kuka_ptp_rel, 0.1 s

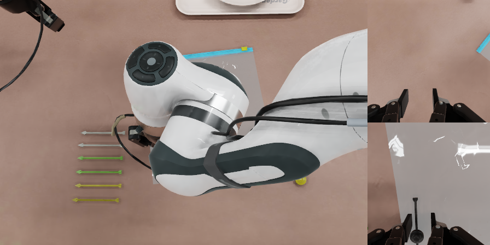R joints 61 38 5 -105 -3 142 65, 263 64 23, -1 0 -100, 6 -100 0, 32. L joints -31 8 6 -141 -15 161 30, 497 307 125, 19 -17 -97, -65 -76 0, 40. Camera -1 0 865, 35 3 -94, 3 -100 -2

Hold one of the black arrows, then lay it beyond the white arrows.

R: GRIP(32.7)
L: GRIP(39.8)
